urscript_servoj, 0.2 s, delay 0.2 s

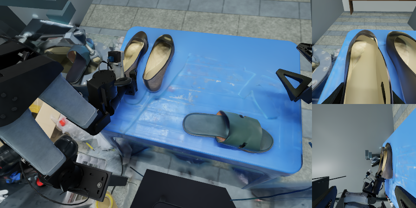R joints -4 100 31 68 -61 90, 374 -188 317, 54 84 -1, -2 0 -100, 91. L joints -16 109 17 69 -18 -7, 371 257 174, 92 5 -38, 6 -100 -1, 57. Camera 59 -2 708, 35 22 -91, 25 -96 -13
servoj([-0.0679, 1.7416, 0.5401, 1.1805, -1.0673, 1.5684]) # right
rq_move(2) # right
servoj([-0.2845, 1.9105, 0.2938, 1.2036, -0.3143, -0.1290]) # left
rq_move(98) # left

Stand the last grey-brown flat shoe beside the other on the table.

rq_move(0) # right
servoj([-0.2881, 1.9158, 0.2959, 1.2036, -0.3319, -0.1341]) # left
rq_move(209) # left
